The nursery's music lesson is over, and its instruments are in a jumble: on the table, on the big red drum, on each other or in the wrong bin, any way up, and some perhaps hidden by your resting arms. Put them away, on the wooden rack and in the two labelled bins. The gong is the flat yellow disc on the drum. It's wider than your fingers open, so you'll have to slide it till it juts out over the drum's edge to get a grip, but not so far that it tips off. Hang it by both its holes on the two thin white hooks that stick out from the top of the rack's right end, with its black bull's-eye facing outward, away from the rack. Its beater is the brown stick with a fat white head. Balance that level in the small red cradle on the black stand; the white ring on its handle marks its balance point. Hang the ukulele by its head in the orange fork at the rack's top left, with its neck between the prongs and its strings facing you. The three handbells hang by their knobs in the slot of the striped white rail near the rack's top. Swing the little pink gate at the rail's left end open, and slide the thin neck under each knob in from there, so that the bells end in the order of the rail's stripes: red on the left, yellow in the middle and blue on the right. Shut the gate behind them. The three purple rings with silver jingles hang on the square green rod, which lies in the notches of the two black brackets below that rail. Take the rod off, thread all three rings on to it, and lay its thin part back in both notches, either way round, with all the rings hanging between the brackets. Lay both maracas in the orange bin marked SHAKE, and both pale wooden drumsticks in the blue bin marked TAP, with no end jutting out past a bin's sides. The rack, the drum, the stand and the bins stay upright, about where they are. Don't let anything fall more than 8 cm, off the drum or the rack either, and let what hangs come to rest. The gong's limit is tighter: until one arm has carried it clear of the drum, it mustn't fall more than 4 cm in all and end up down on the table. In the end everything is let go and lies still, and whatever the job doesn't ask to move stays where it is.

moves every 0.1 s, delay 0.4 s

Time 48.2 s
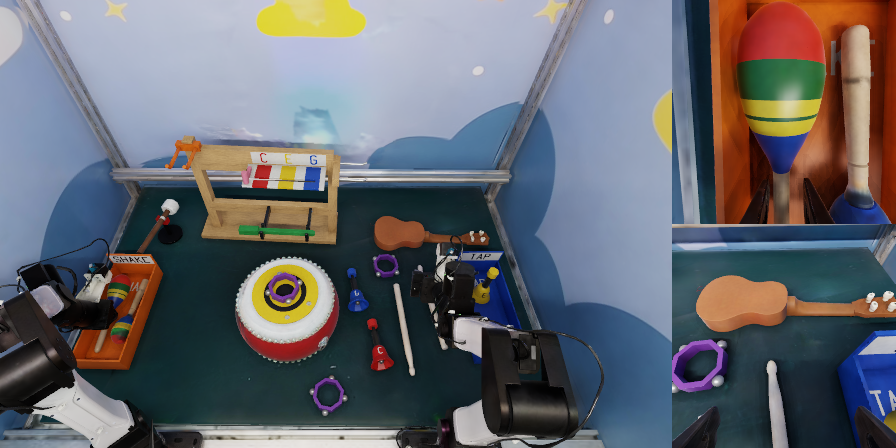C551 R567704379503553584600499497095 L365719356501592538600500497024

hold
L503493493498500499500
L505486486497501498500
L505472481497501497500
L503458480
L498447485503499500500
L495445489506497501500
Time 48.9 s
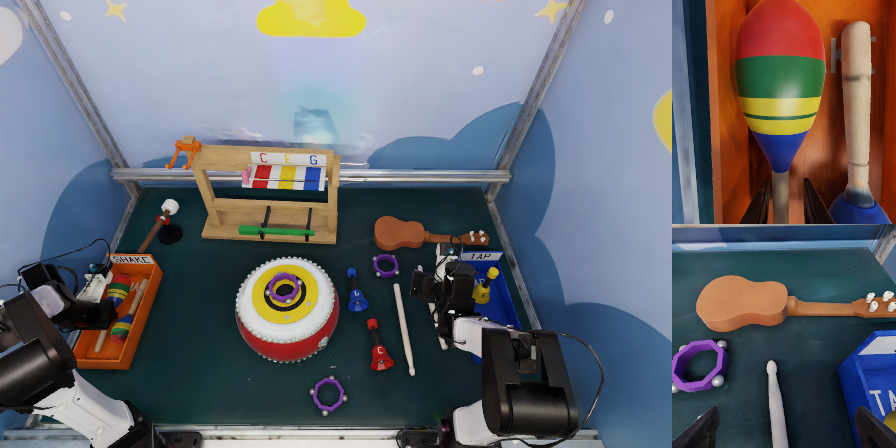C551 R567704379503553584600499497095 L366719355501593537600500497024

L499457500511493498500
L503468509516488495500
L511477518519486490500
L516481523522485486500
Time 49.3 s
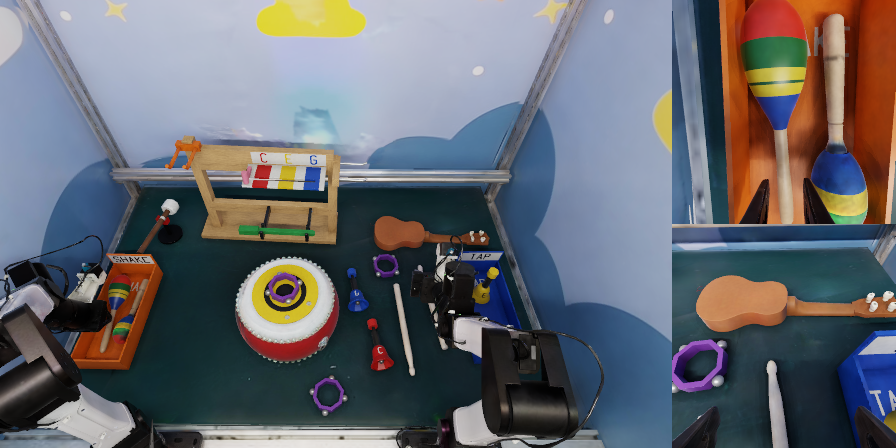C551 R567704379503553584600499497095 L366710350502594535600499498024

L521482529524487484500
L523481533525488483500
L527479538525491481524
L529477540525493480524
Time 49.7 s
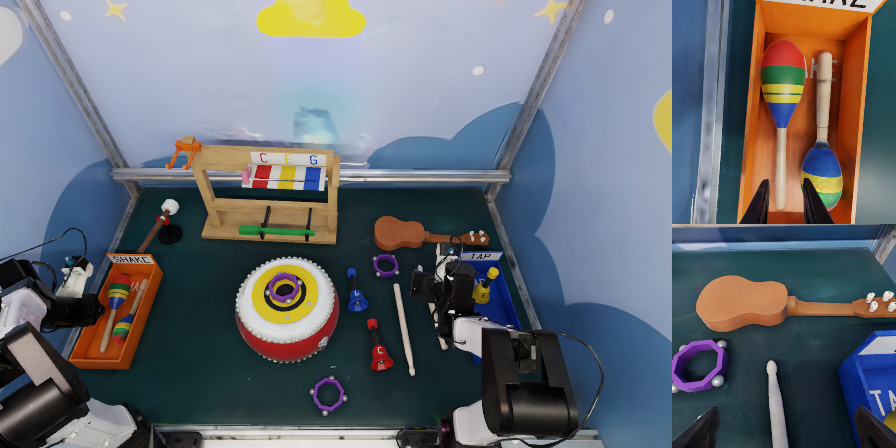C551 R567704379503553584600499497095 L367702351501589545600495508024

L530476540524495479513
L532476539524496478500
L534475539522498477500
L534475538521500476500
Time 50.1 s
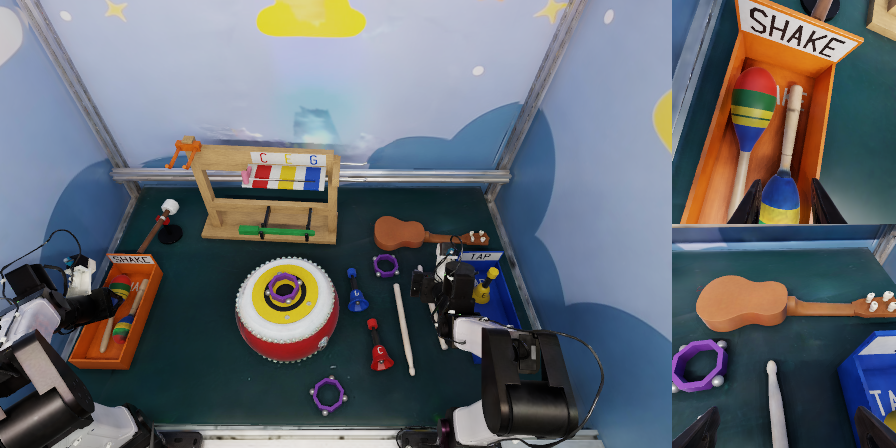C551 R567704379503553584600499497095 L375702358509579560595475518041

L536475537519502475500
L537478535517504474500
L539478533515505473500
L539476532514506473500
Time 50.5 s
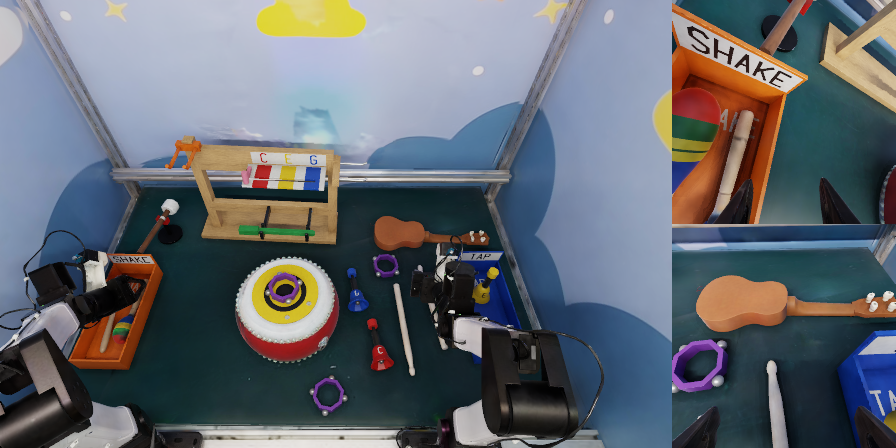C551 R567704379503553584600499497095 L386700368522565572586452517047

L540475530512507473500
L540473528511509473500
L528475520510507481500
L528475518509508481500
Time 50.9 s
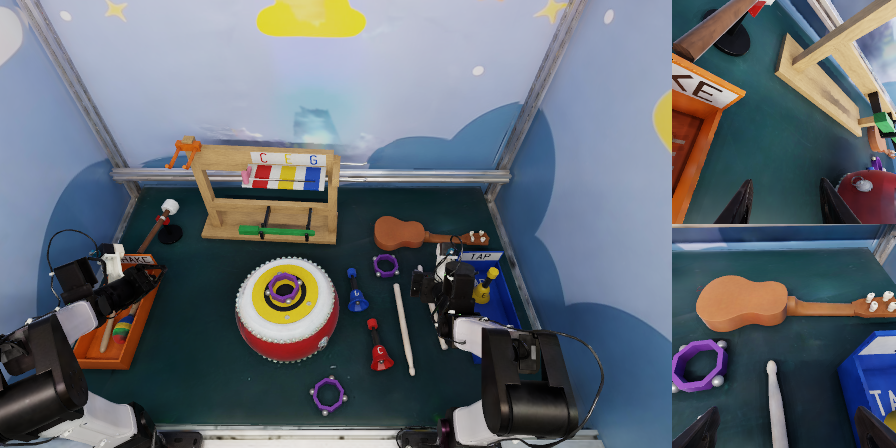C551 R567704379503553584600499497095 L398699377539550577570430510047

L532475519508508480500
L527479515507508485500
L530478516506509483500
L531473518507510482500
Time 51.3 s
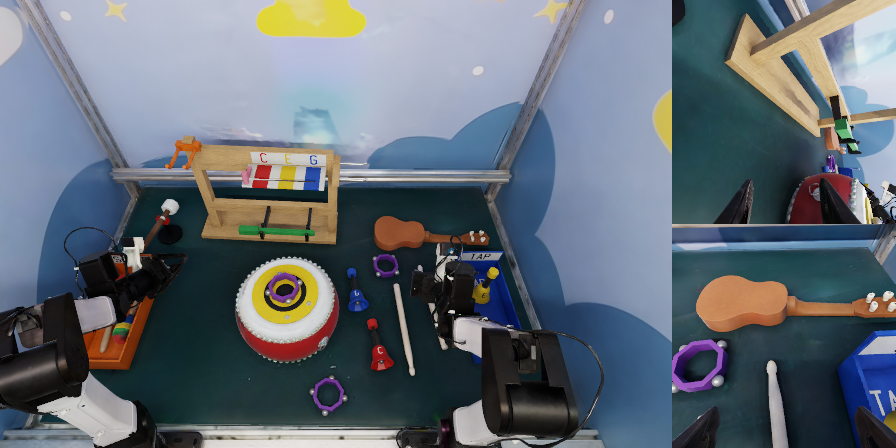C551 R567704379503553584600499497095 L409698383553537576553415504047

L524475516507508486500
L528474516507510485500
L525471516507509485500
L524474517507509486500
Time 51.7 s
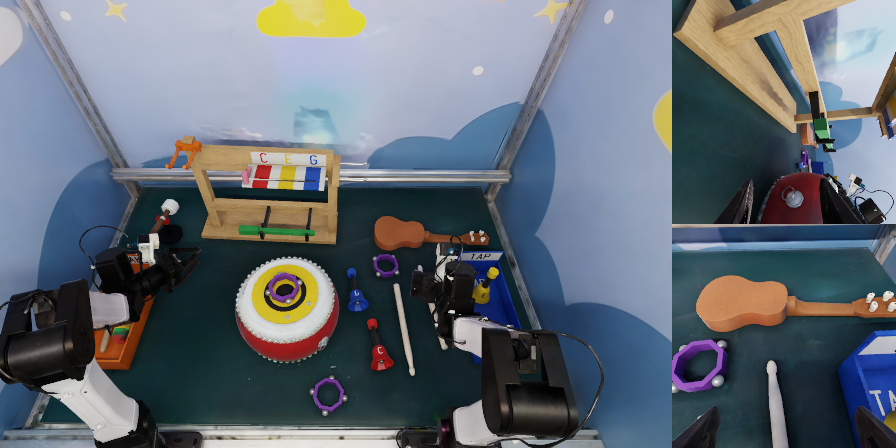C551 R567704379503553584600499497095 L418697387563526573537407501047

L524477513506509487500
L519478511506508489500
L516479510506506491500
L513480509506506493500
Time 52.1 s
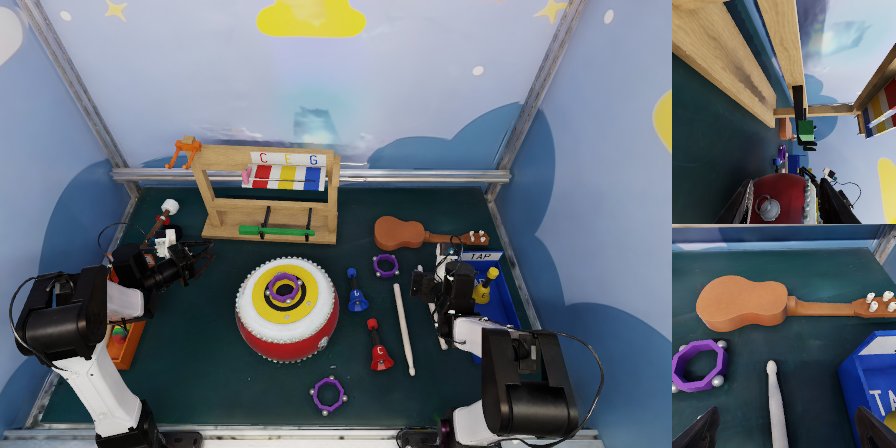C551 R567704379503553584600499497095 L427696391572516568521402501047

L510482507506505494500
L508486506505504496500
L507489505505503497500
L507491505505503498500
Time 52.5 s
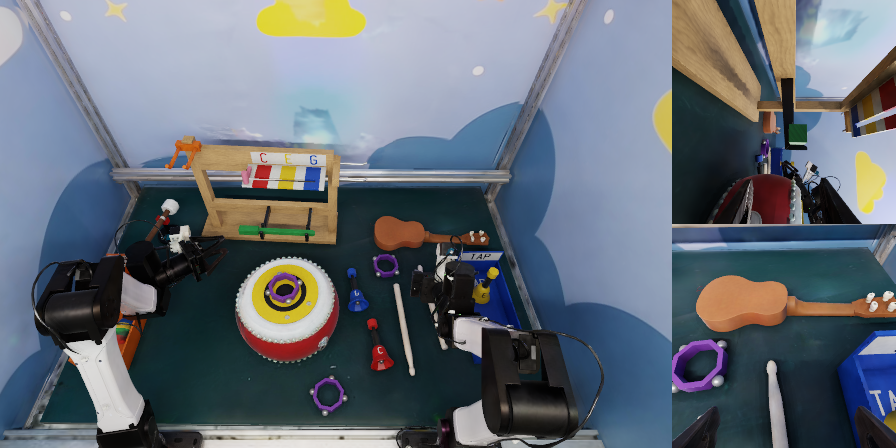C551 R567704379503553584600499497095 L435694394578507562507400502047

L507492507505503498500
L505492506505503499500
L503490505505502499500
L501488503506502500500
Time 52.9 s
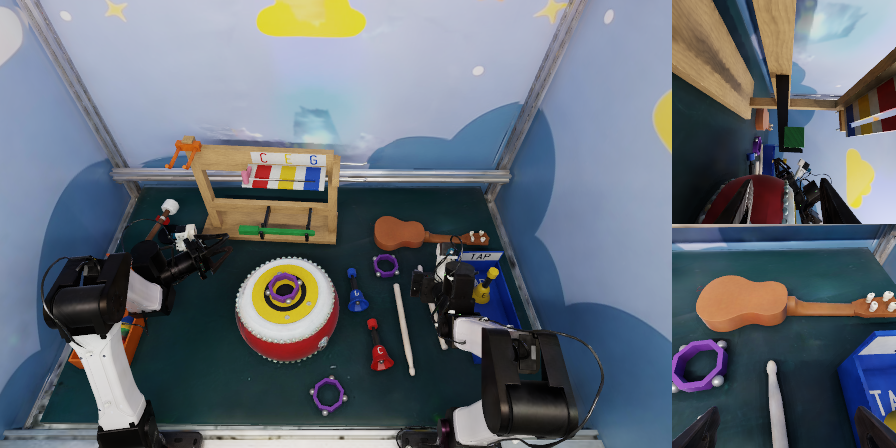C551 R567704379503553584600499497095 L437694395580504560502400503047

L501488503506502500500
L501489503506502501500
L500489503507501501500
L500491502506501501500
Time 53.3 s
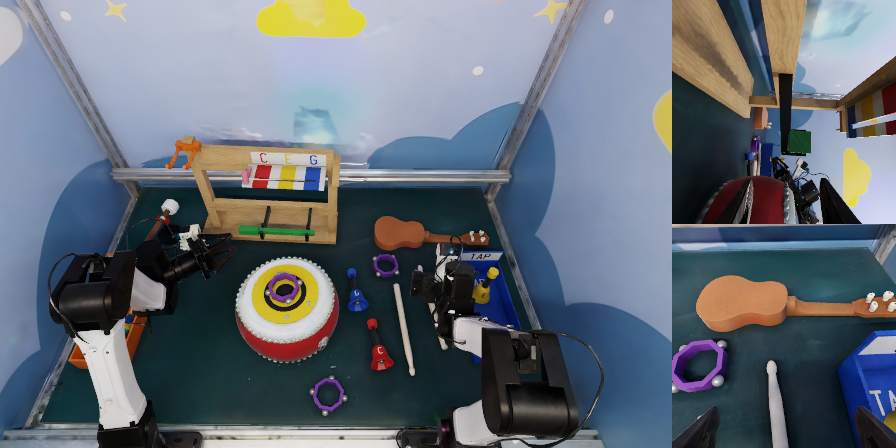C551 R567704379503553584600499497095 L439695396581503559500400505047

L500495501504501501500
L500498500
hold
hold
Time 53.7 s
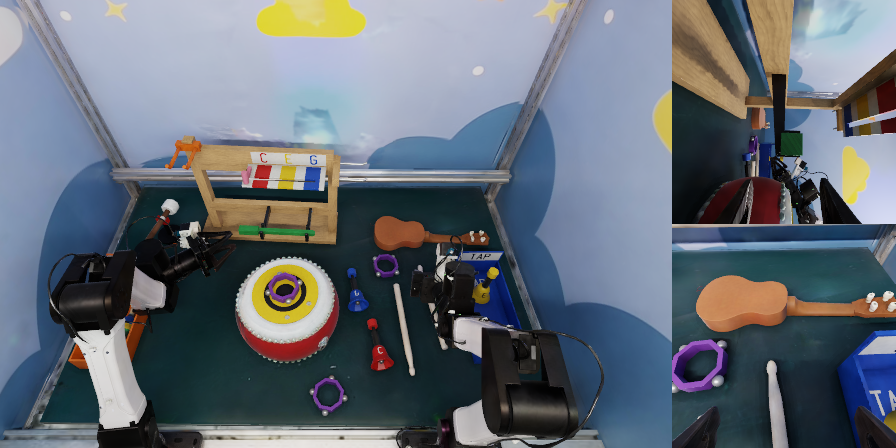C551 R567704379503553584600499497095 L439693397582501558500400502047

hold
L506501506500499500500
L512502512499498499500
L517502516
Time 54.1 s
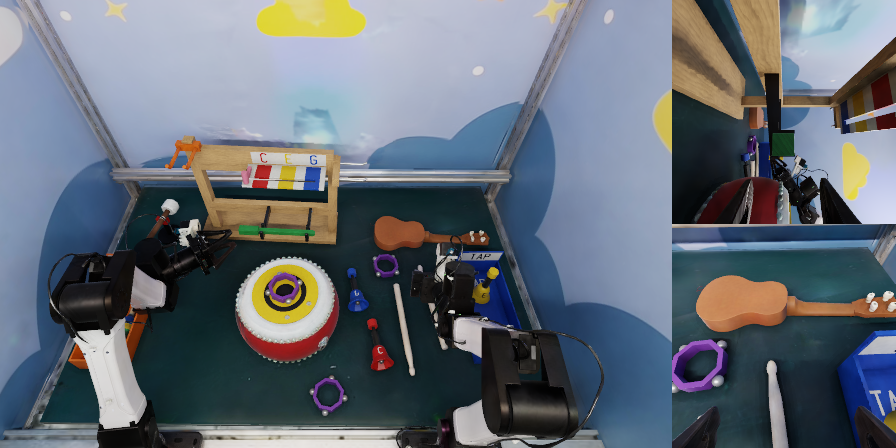C551 R567704379503553584600499497095 L439692397582500557501400499047

L518501516
L512501515498497499500
L508502513497497499500
L506504512497497499500
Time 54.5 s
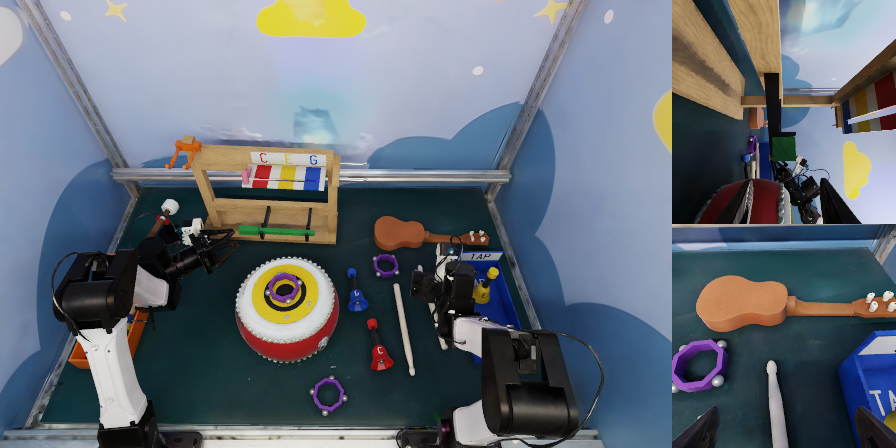C551 R567704379503553584600499497095 L442692398583500556501400498047

L506505510496497499500
L505505507496498499500
L505503507496498499500
L505503507496498499500
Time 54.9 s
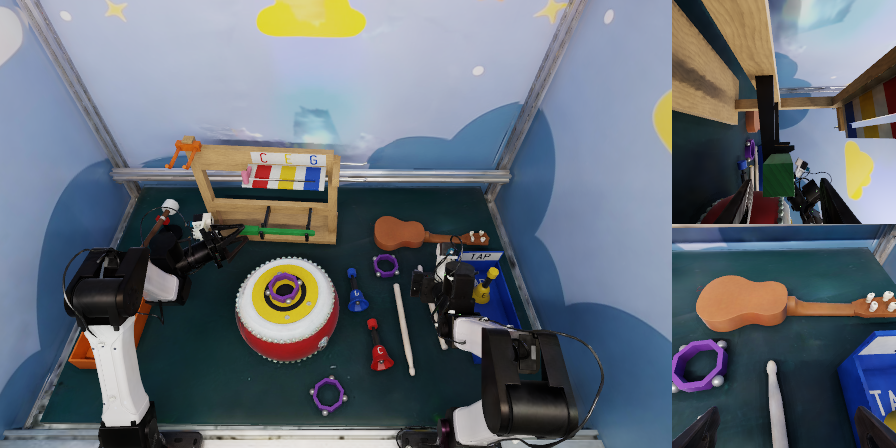C551 R567704379503553584600499497095 L447691402583498555501400496047

L506503508496498499500
L505504507496498499500
L502504505496498499500
L500504504496498499500
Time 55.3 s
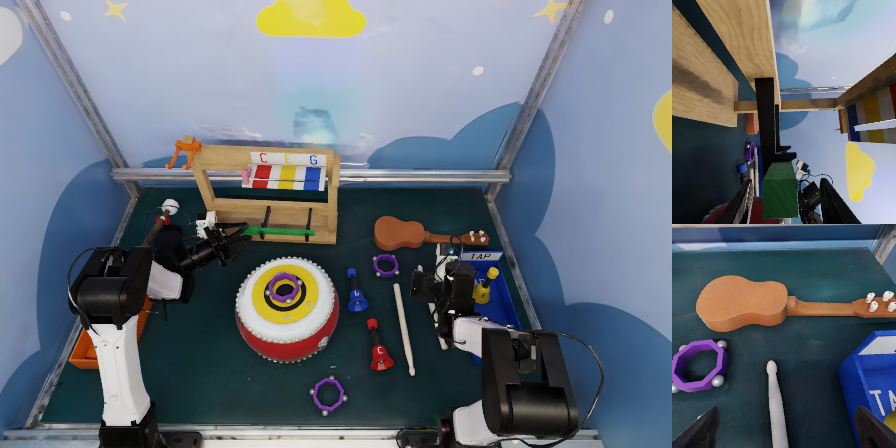C551 R567704379503553584600499497095 L449692403583498555501400496047

L499504504496498499500
L499504504496498499500
L499504504496498499500
L499503503497498499500
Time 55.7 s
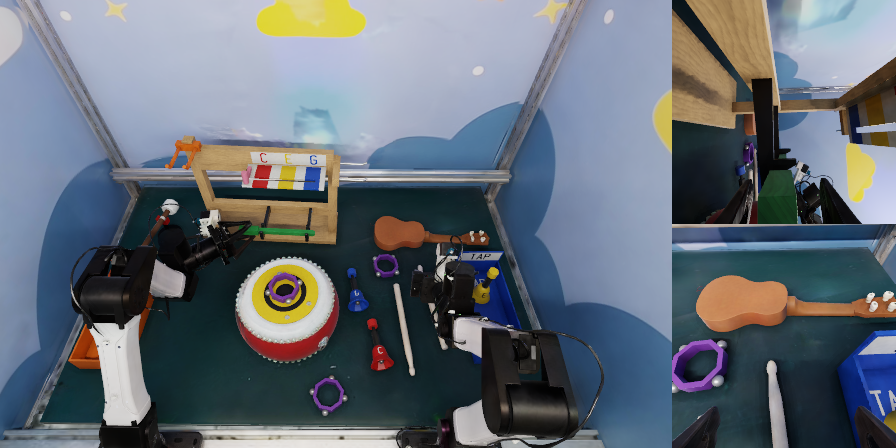C551 R567704379503553584600499497095 L451691404584498555501400496047

L500502502
hold
hold
hold
hold
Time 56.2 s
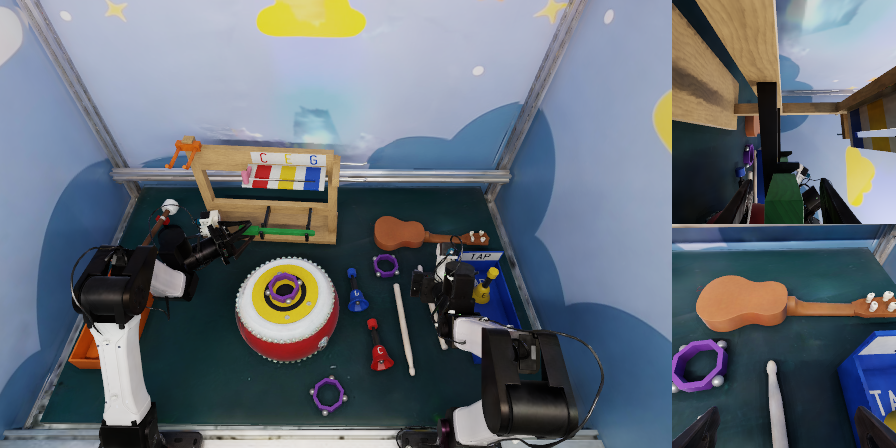C551 R567704379503553584600499497095 L450692405583499556500400498047

hold
R487498497499495500500 L500500499500500501460
R473496493499489501500 L500500499500500501460
R462491490499484501500 L500500499500500500472
R454487488500481501500 L500501499500501500484
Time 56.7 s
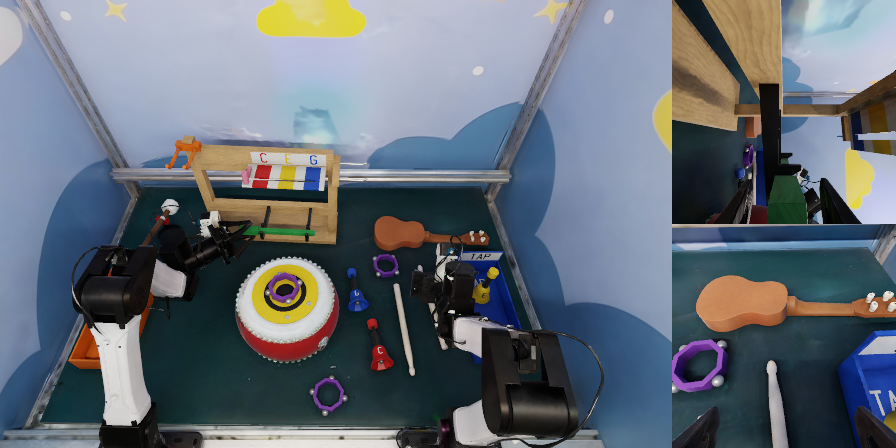C551 R567704379503553584600499497095 L450693405582500557500400499047

R455488487500481501500 L500501499500501501484
R455489485499481501491 L500500499500501501484
R456489484499481501491
R458488485499481501495
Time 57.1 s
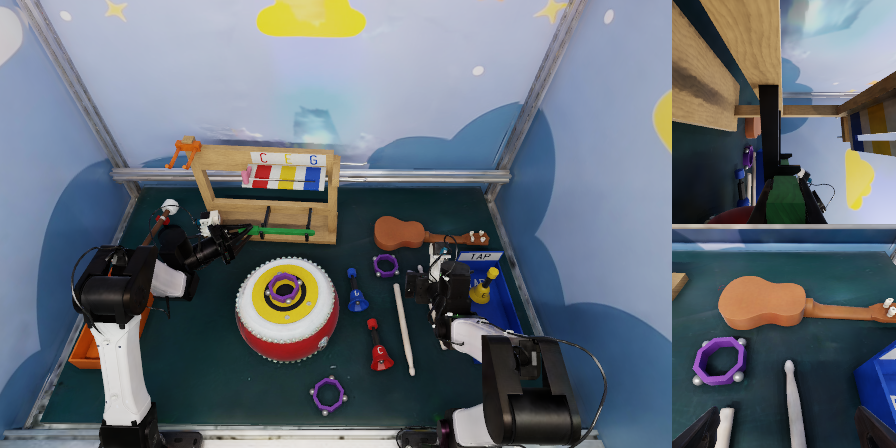C551 R562703379498553585600499503095 L450692405582499557500400499017

R457485485500481501500 L500496500499500500490
R456483486501481502500 L500491500
R457480487501481502500 L499488500497500500490
R458478487502481502500 L499481500
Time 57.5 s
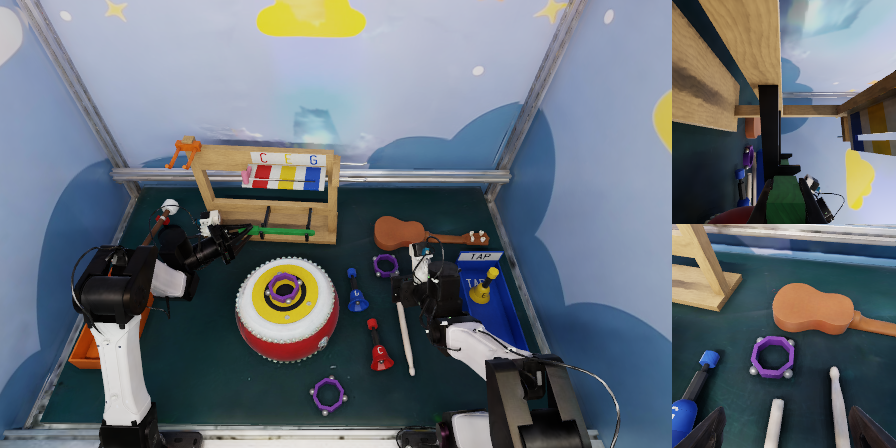C551 R547698375480552583597501523086 L450692405582499557500400499017

R457477486502481502500 L500475499
R459479485502481502500 L499471500
R458479483501481502500 L500466499504500499490
R458478483501480502500 L501464500505501499490
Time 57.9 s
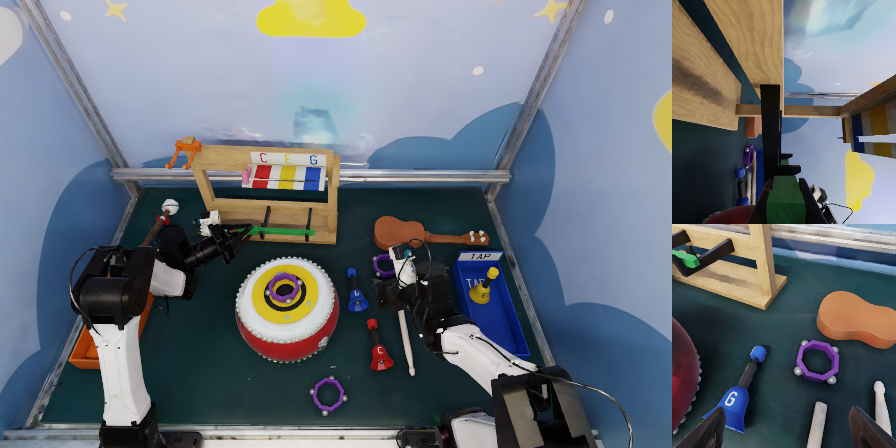C551 R536695371466551579592502539086 L450692405582501557500400501017

R460479483501481502500 L501464500505501499490
R459479482501481501500 L493460495504501499490
R458481480501480500500 L485458488504501500490
R460483481501481500500 L481458485504502500490
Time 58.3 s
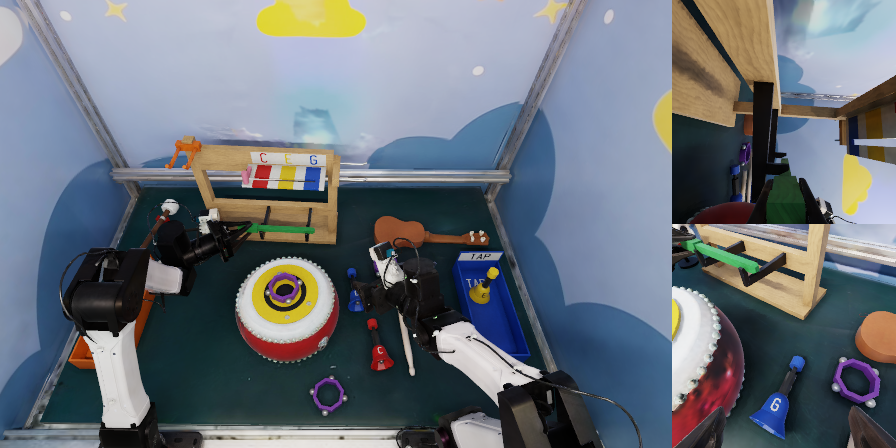C551 R522689367450549571583503556086 L450689405582504557501400506018

R460486481500481499500 L473461481504500500490
R459491481499481498500 L470468478
R461494482499482497500 L473474477
R465496484499483497500 L476474479502499500490
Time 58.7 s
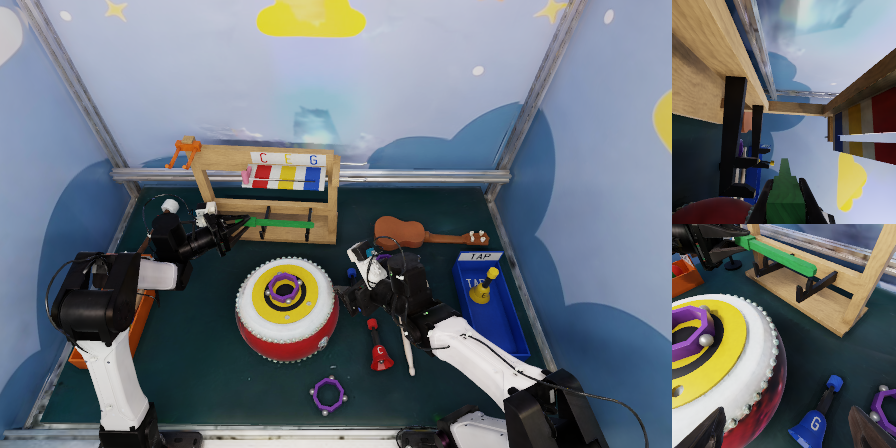C551 R510683362437547561571503570086 L450681404583503556501400505018

R471497487500486497500 L480476481
R474498489500488498500 L483479482503499500490
R478498490500489498500 L485481485
R482497492500491498500 L488484487
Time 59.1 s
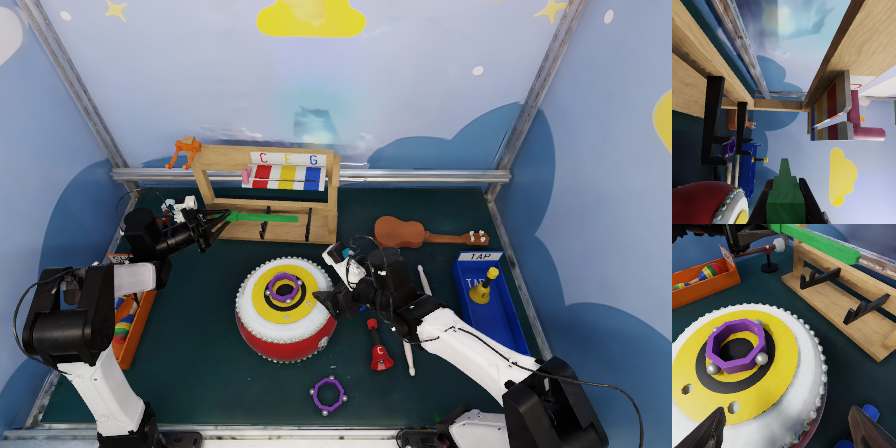C551 R499680358429548551559502581086 L441672400582503557501400504018

R485497494500492499500 L490485489503499500490
R486497495500494499500 L491486489503499500490
R487499496499494499500 L491486490504499500490
R487499497499495499500 L491486491504498500490
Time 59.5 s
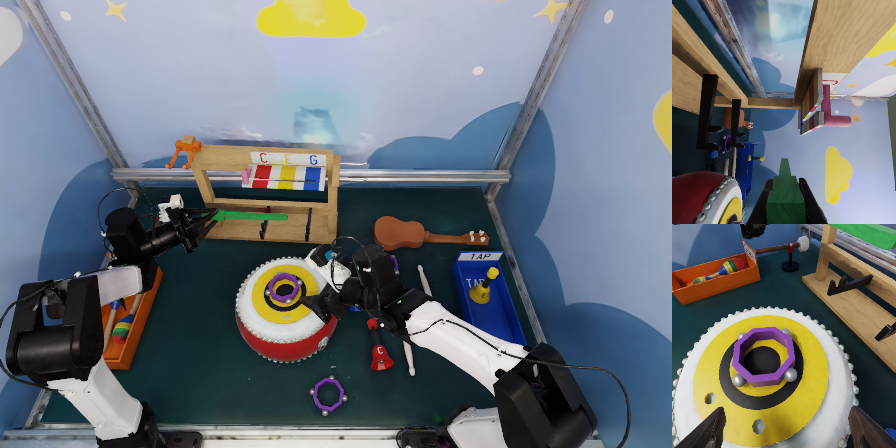C551 R490680355424550542549501587086 L435667396581502559500400503018

R488499497499495499500 L491486491504498500490
R488498497500495499500 L492486491504498500490
R491498497500495499500 L493487493504499500490
R493498497500496500500 L495489494504499500490
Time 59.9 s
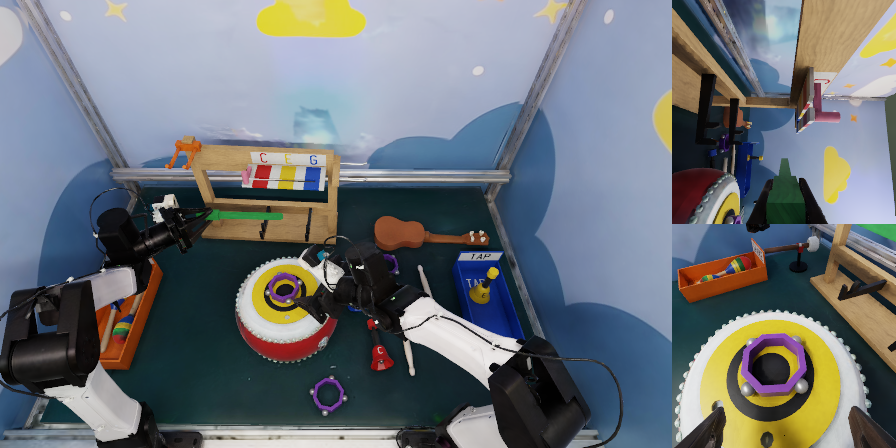C551 R487680355423550539545500589086 L433665394580502560500400503018

R495498496499497500500 L496491494503500500490
R495498496499497500500 L497491494503500500490
R495499496499497500500 L497491494503500500490
R495498496499497500500 L497491495503500500490
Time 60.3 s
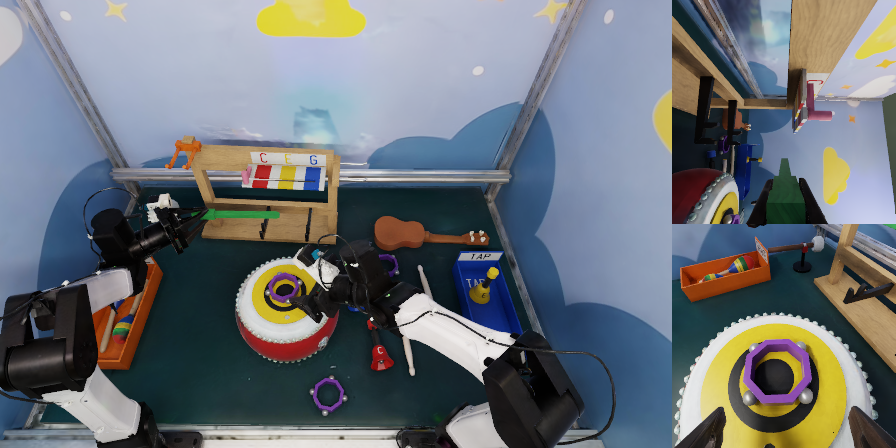C551 R485680355423551538544500590086 L431663393579502561501400502018

R496498497 L497491496503500500490
R498499498 L499493497
L500496498
L500498499
hold
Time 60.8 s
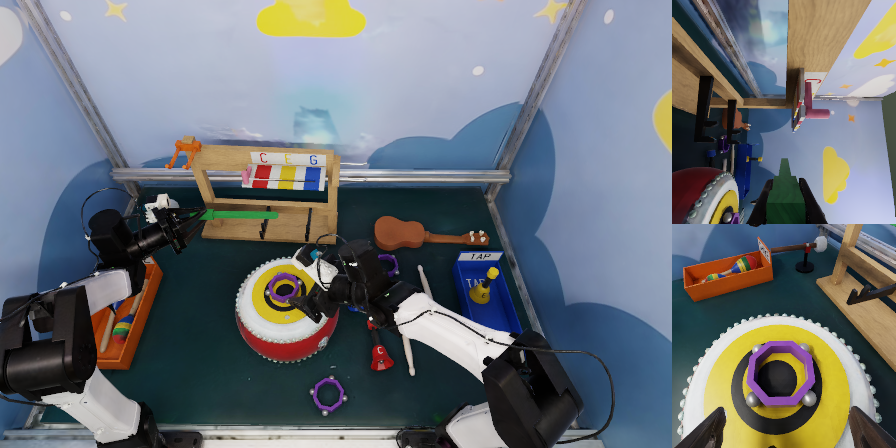C551 R484680354422551536542500591086 L431662393579501561501400501018

hold
hold
hold
hold
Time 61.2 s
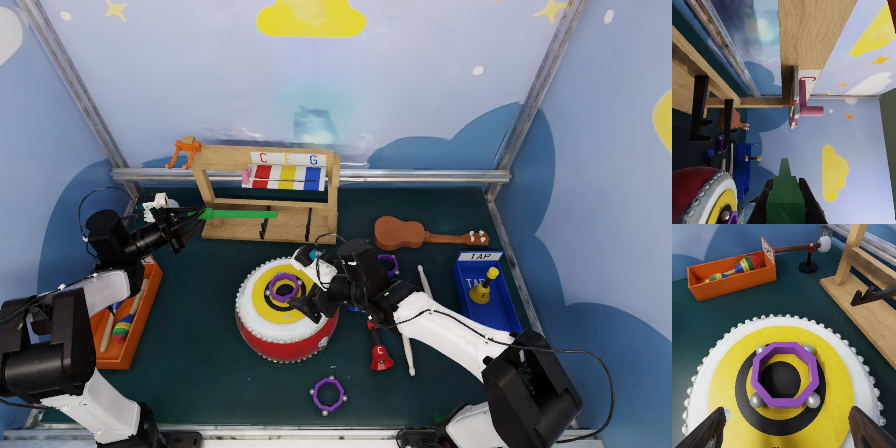C551 R484680354422552535541501591086 L431661392580500561501400499018

R492502505502501501500
R485505510503502501500
R480508511503502501500
R482507513504503501500
R486502513504504502500
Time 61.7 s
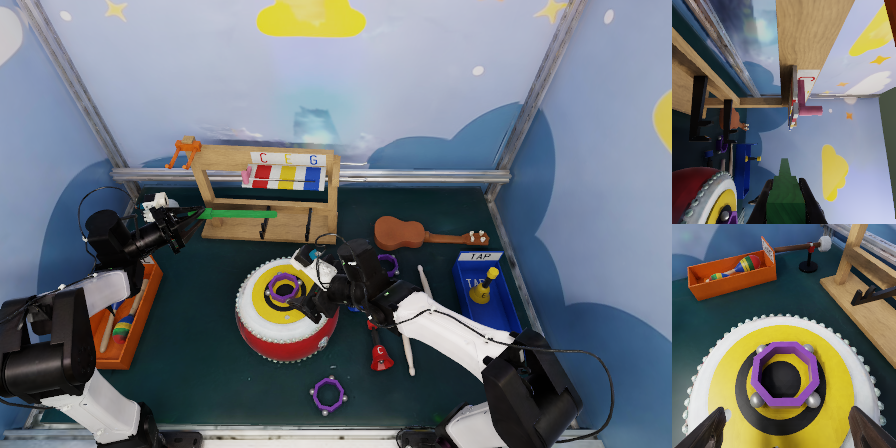C551 R484680354422552535541501591086 L431661392580500561501400499018

R489499513504504503500
R490497512503504503500
R491498511503503502500
R494497509502503502500
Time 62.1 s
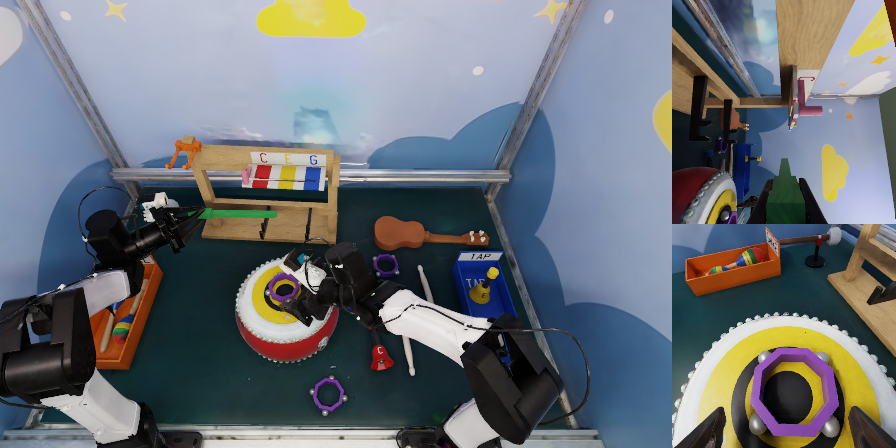C551 R479685354422553533539500592086 L431661392580500561501400499018

R495498508502503502500
R495499508501503501500
R493501508501503501500
R494501508501503501500
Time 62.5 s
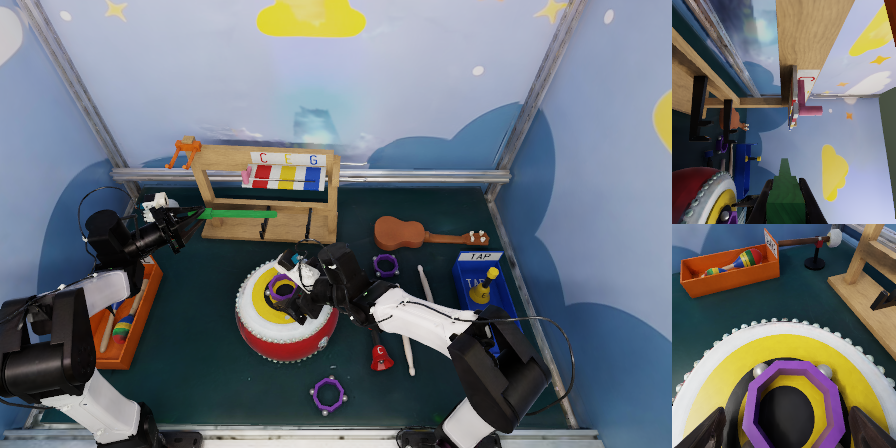C551 R475686356422552533539499592086 L431661392580500561501400499018

R497500506501504501500
R499497506501504501500
R500497506501504501500
R500497506501503501500
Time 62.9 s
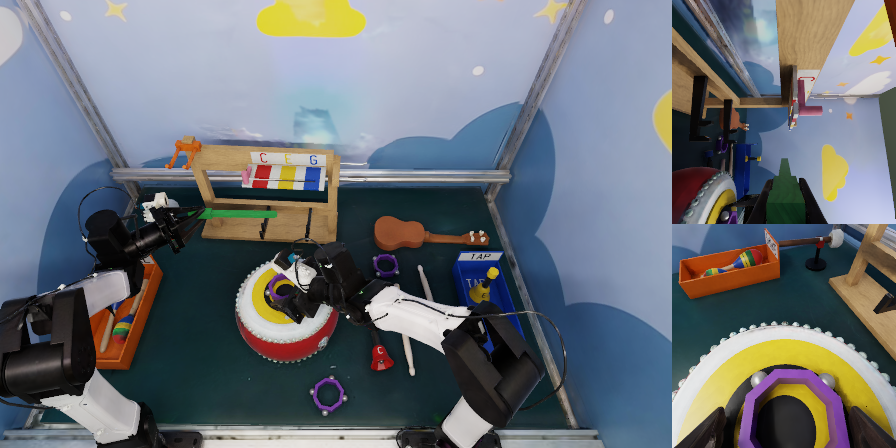C551 R474687357422553533538499592086 L431661392580500561501400499018

R500498506501503501500
R500498505501503501500
R500498504
R500498502
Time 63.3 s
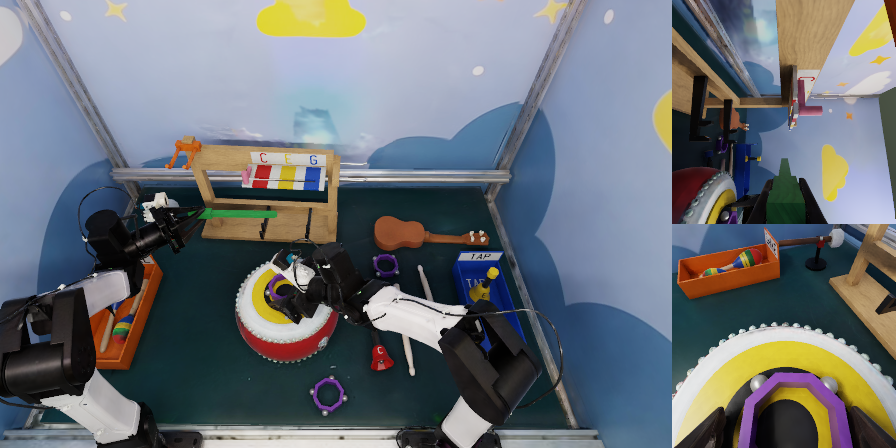C551 R473688357422553533539499592086 L431661392580500561501400499018

hold
hold
hold
hold
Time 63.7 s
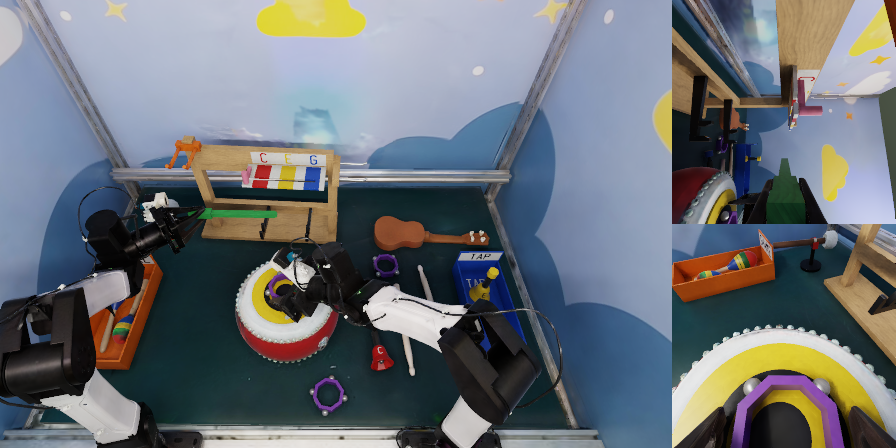C551 R473687358422552536541499591086 L431661392580500561501400499018

R500500499500500500460
R500500499500500500460
R501500500500500500460
R501501500500500500460
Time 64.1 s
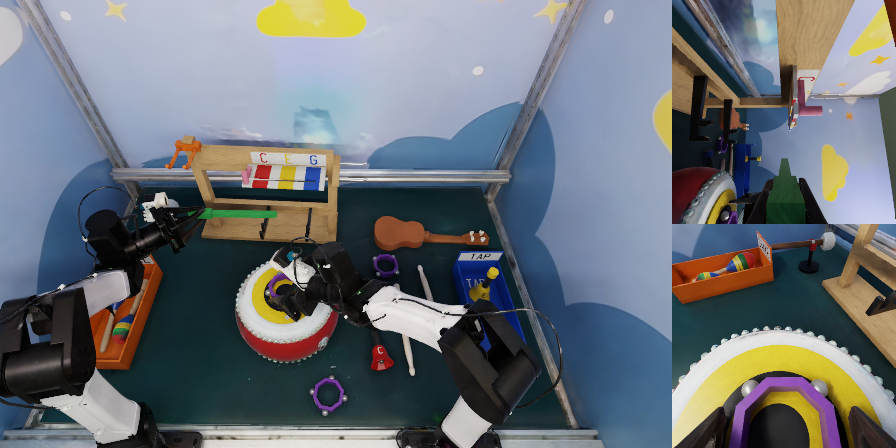C551 R473687359422552536542498591086 L431661392580500561501400499018

R501500500500500500460
R501501500500500500460
R502492499499500499490
R503483499497501498490
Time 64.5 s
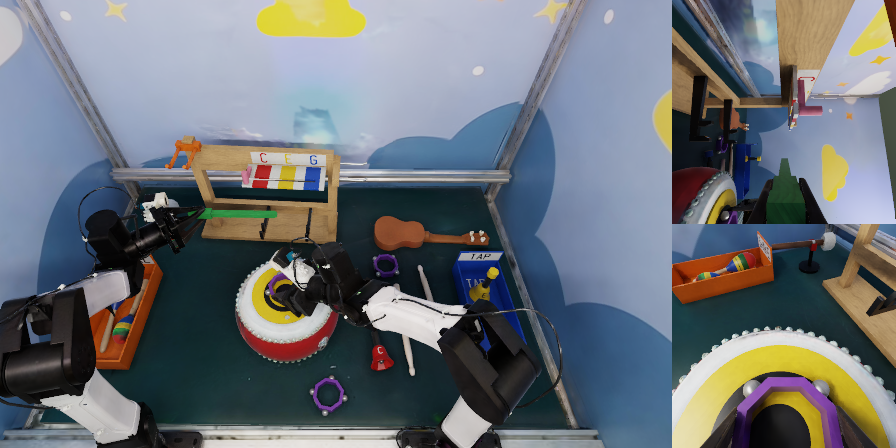C551 R473687359422552536542498591063 L431661392580500561501400499018

R502473501496504501490
R501464502496506505490
R503466504494511510490
R503471505491515514490
R506477509489519516490
